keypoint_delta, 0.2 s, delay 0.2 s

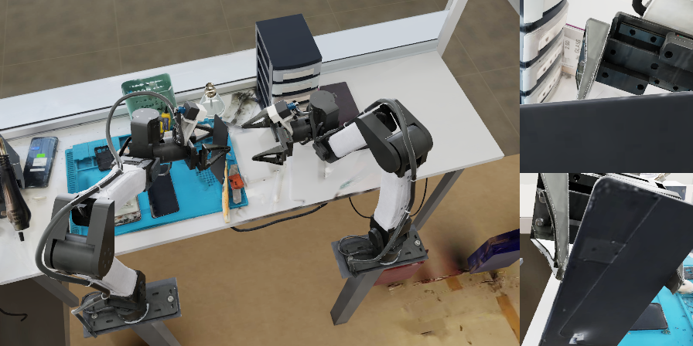R -19 933 641, -97 1 -25, -25 0 97, 91. L -99 915 630, 88 26 39, 45 -25 -86, 73. Camera 1106, 0 86 51, 100 0 0

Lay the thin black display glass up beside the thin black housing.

R500501498496498503501503513 L506494507441598568403601480
